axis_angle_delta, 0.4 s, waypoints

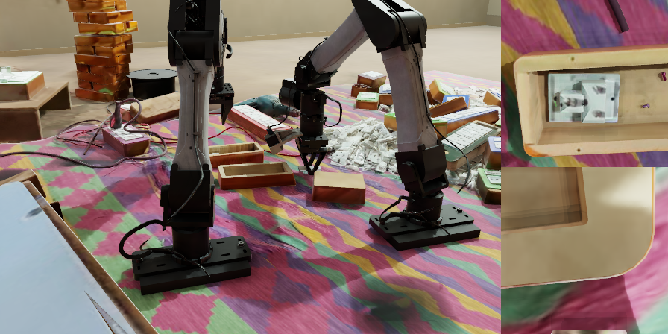R 318 -125 20, -2 -1 -100, 98 -22 -1, 46. L 445 97 124, 18 -2 -98, -7 -100 1, 52. Camera -664 317 462, 89 -26 -38, -28 -96 0

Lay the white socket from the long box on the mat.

right position: 0.3 -0.2 0.4; rotation: 0.35 -0.81 -0.46 0.9; gripper: 4.7
left position: 0.0 0.0 -0.1; rotation: 0.79 -0.10 0.60 0.1; gripper: 5.1
